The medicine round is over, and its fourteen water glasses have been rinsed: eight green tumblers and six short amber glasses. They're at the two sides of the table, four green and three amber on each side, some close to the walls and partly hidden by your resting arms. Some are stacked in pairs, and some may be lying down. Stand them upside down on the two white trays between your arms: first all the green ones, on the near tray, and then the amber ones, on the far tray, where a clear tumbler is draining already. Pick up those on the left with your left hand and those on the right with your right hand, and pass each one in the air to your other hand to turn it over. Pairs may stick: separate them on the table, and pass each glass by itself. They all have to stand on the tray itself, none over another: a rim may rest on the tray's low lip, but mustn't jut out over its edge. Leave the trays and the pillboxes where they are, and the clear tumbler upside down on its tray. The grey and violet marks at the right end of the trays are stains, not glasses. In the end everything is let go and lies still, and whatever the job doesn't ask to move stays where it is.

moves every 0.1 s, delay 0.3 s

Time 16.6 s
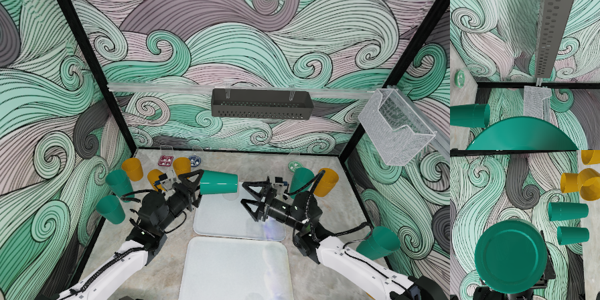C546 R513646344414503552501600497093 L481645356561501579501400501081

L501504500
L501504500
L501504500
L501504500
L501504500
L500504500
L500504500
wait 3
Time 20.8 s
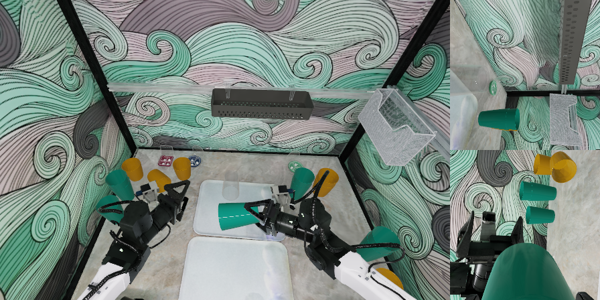C546 R515650329413522544527596505065 L467648348552515584519402506091

R502518481504498480490 L476510497494502518500
R503517478505497479490 L471510498494501520500
R504519477506497477490 L470514498492502522500
R504516481505498480490 L474513498493501518500
R505516479505498479490 L471511498493501519500
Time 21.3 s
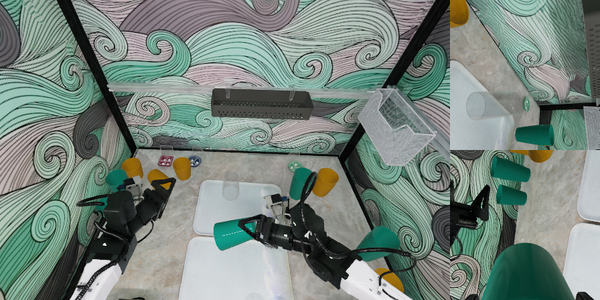C546 R513655319417538540546588513065 L454649350543529586540409510091

R506518479506498477490 L469512497492501521500
R505515482505498481490 L473509498493501517500
R506516481506498479490 L470509498493500519500
R507518480507498476490 L467511498493500521500
R506515483506498480490 L471509498494500518500
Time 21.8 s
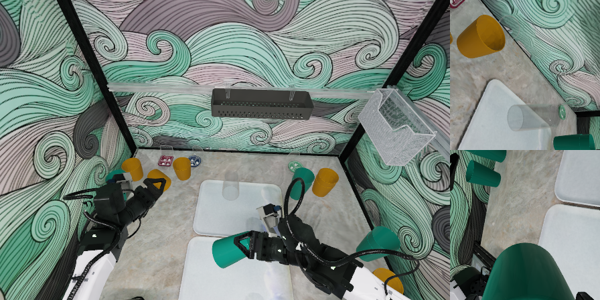C546 R510659309424554537563574521065 L441652352532542585559421517091

R506517482506498478490 L467508499494499520500
R509522482506499475490 L465508499493499521500
R508519486505500478490 L470506499494499517500
R508519483506499477490 L466507499493498519500
R510520483507500475490 L463508499493498521500
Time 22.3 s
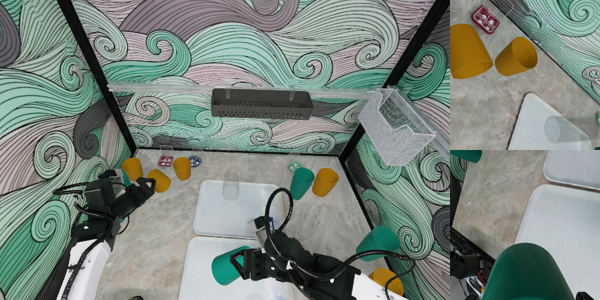C546 R509663298436568536577556531065 L429655354518552584575438522091

R510517487506500479490 L469506499494499518500
R510519484506500477490 L465506499494498519500
R513521484507501475490 L462506500493498521500
R511517489506501479490 L468504500494498518500
R512520486507500477490 L465505504494498519500
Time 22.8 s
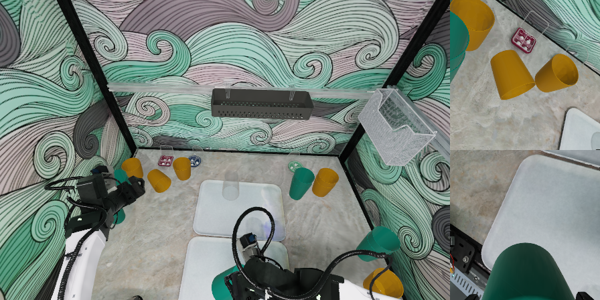C546 R506667289447577535583539540065 L417657356504557582585455527091

R514522489508501476490 L464505507495498521500
R513519492508501478490 L467502507496498518500
R514525496506501482490 L470502508497498517500
R517526505506503485490 L475499509499499515500
R516527507506503487490 L477499510499499513500
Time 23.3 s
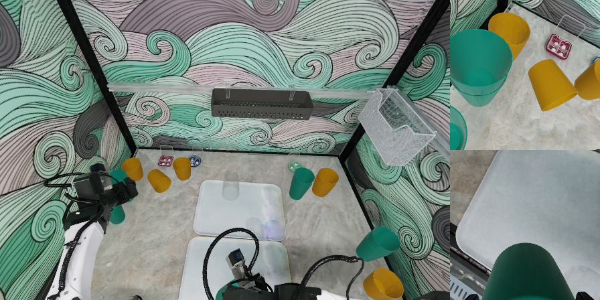C546 R505673281463585537587518546065 L406662358489562578591476532091

R515530505505502486490 L480500509499499511500
R514528505505501487490 L482499507499499509500
R513523505504501490490 L485498506499499508500
R513521506504501492490 L487499506499499507500
R513520506504501492490 L489500506499499506500
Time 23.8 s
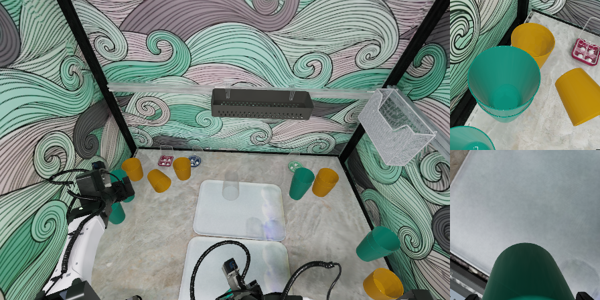C546 R506680279472588539588508546065 L399665362479561576593490534091

R512519506504501492490 L490500507499499505500
R512518506504501492490 L492500507499500505500
R512518506504501492490 L493500506499500504500
R513516505504501492490 L494498504499500504500
R513514505504501492490 L495497503
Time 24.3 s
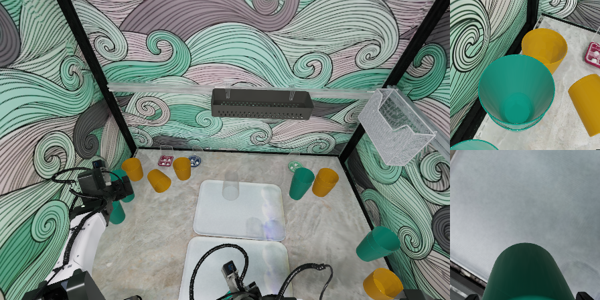C546 R506684279473588539588507546065 L395666364473560576593496536091

R513512505504501492490 L496496502
R514512506504501491490 L497497502
R514512506504501491490 L498497501
R514512506504501491490 L498497502
R515511506504501491490 L498497502
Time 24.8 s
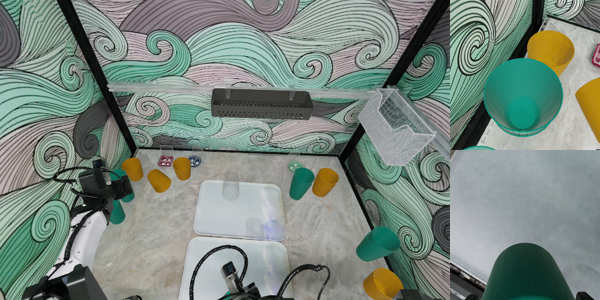C546 R505685279472588539588507547065 L394667365471559575593499537091

R515511505504501491490 L499497501
R515511506504501491490 L499497501
R515511506503501491490 L499497501
R515511506503501491490 L499497502
R515511505503501491490 L499497502
R515511505503501491490 L499497501
R515511506503501491490 L499498501
R515511506503502491490
R515511505503501491490
R515511505503501491490
R515511506504501491490
R515511506503501491490
R515511505503501491490
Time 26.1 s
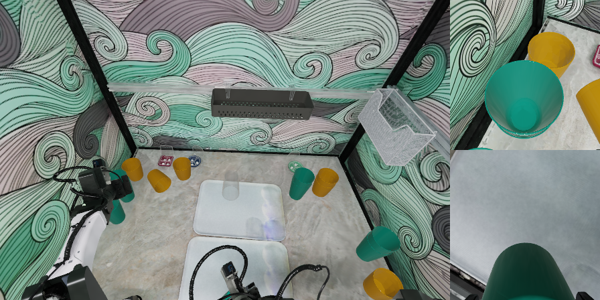C546 R505685279472588539588507547065 L394666366470559575593499537091

R515511505503501491490 L501503498
R515511506503501491490 L501504498
R515511506503502491490 L501503498
R515511506503501491490 L500502499
R515511505503501491490 L501502499
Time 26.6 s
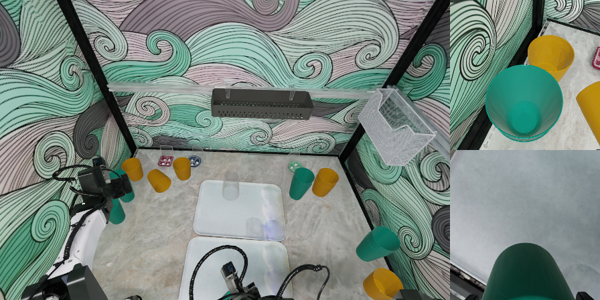C546 R505685279472588539588507547065 L393665366470559575593500536091

R516514509504501491490 L498509505
R518516514503501491490 L495515510
R518520514503501491490 L491523519
R517520512503501491490 L488526526
R515517509503501492490 L490517523504501500500
R513513507503501493490 L488508527505501501500
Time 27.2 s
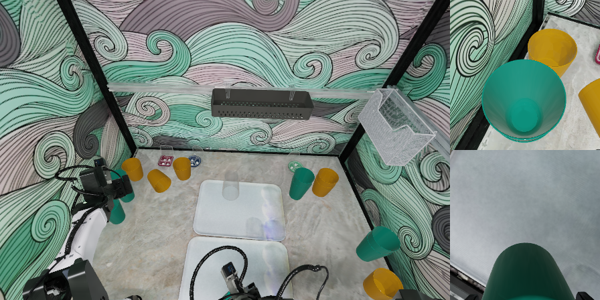C546 R506687280473588539588506547065 L393670367471561574593500536091

R513512507503501493490 L485501532506500502500
R514511507503501492515 L484496533506500502500
R515510507503501492515 L486497528505500501500
R515510507503501491513 L492495516504500501500
R516510507503501491500 L495493508504500501500
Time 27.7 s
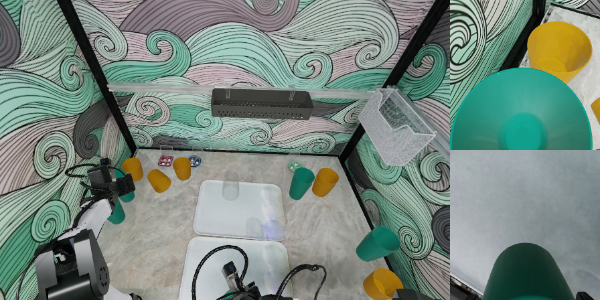C546 R506689281472588540588507547066 L389679377472562573593500536091

R517499506503501491500 L497494503503500500500
R517488506503501491500 L498495502
R517473507502501493500 L498495502503500500460
R517461508502502495500 L498495501503500500460
R519460509501502495500 L498495501503500500460
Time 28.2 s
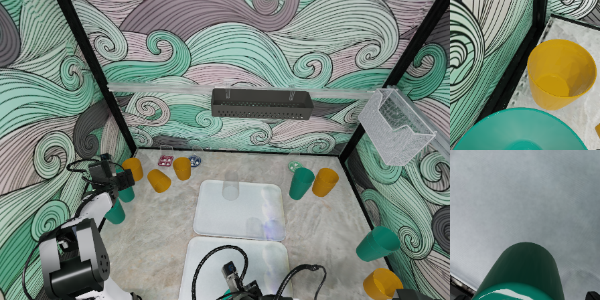C546 R506689281473588540588506547078 L387679382471561574593500536091

R522468519499504501500 L499495501503500500460
R523477527497505505500 L499494501503500500460
R522486533495506510500 L499479500506500501490
R516492532494505514500 L499464499508500503490
R510502519495501508500 L499464499508500503490
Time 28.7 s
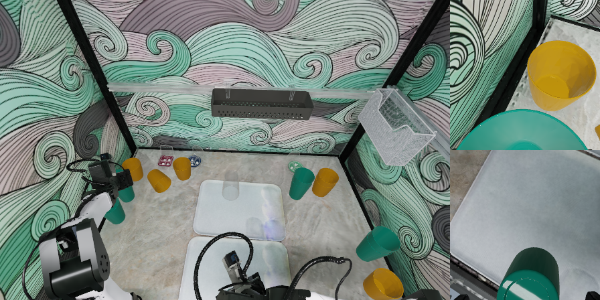C546 R505672284466585541589515544078 L387679382471561574593500536080

R504502517494500510500 L499465499508500502490
R501500520494501513500 L498468501508500502490
R503498526493502517500 L498473501507500502490
R503494530493504520500 L499477500506500502490
R499491528493502522500 L499479500506500502490
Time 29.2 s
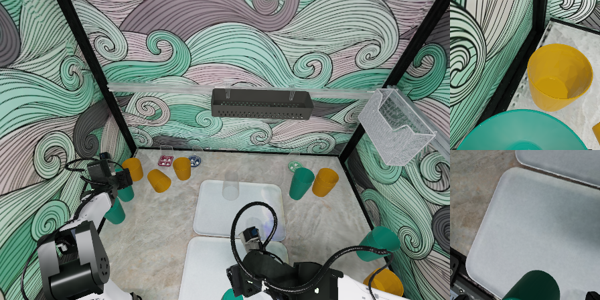C546 R509666296450577540586538534078 L388676382471559575593501536080

R497491527492502523500 L499479500506500502490
R496491527492501523500 L499479500506500502490
R495490526492502524500 L499479500506500502490
R495488526492502525500 L499479500506500502490
R495487526492502526500 L499481500505500501490
